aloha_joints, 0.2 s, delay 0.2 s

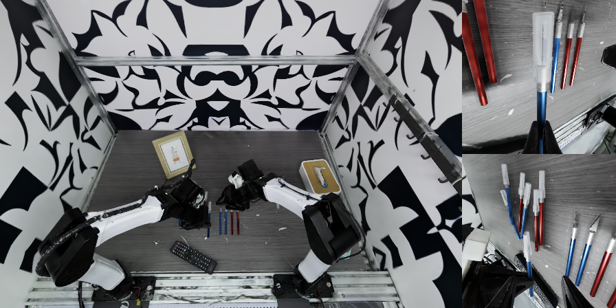R joints 31 94 59 -28 -38 40, 262 -31 98, -2 70 -71, -2 -71 -70, 46. L joints -44 87 52 -31 22 -48, 195 29 72, -1 -52 -86, 0 -86 52, 7. Camera -121 -45 885, 63 -2 -78, -2 -100 1
[-0.771, 1.524, 0.909, -0.547, 0.389, -0.835, 0.07, 0.539, 1.649, 1.024, -0.496, -0.655, 0.702, 0.48]

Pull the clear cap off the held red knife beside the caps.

[-0.770, 1.519, 0.907, -0.501, 0.424, -0.854, 0.00, 0.611, 1.737, 0.989, -0.238, -0.673, 0.819, 0.48]
